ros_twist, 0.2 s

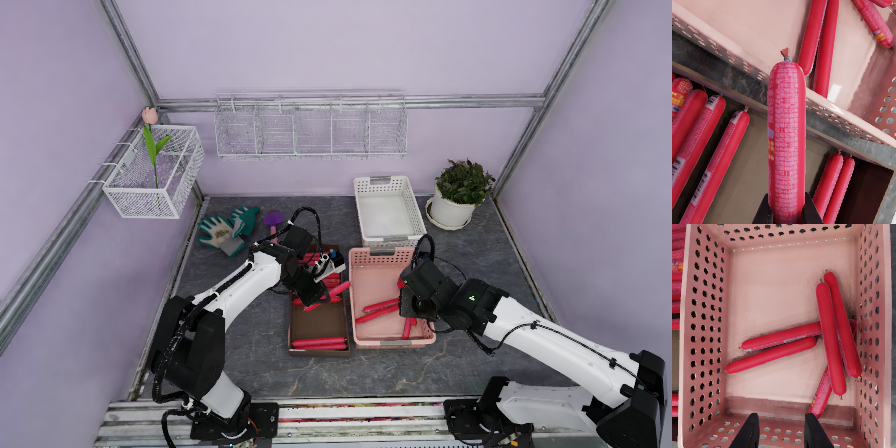R 225 -115 157, 48 19 -86, 1 -98 -22, 28. L 265 89 106, 0 -53 -85, -85 -45 28, 16. Camera -113 67 870, 64 -1 -77, -2 -100 0

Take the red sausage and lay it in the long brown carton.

right_twist: {linear: {x: 0.011, y: -0.035, z: -0.004}, angular: {x: -0.32, y: 0.09, z: 0.15}}
right_gripper: {position: 0.028}
left_twist: {linear: {x: 0.001, y: 0.033, z: -0.018}, angular: {x: 0.20, y: -0.24, z: -0.40}}
left_gripper: {position: 0.010}
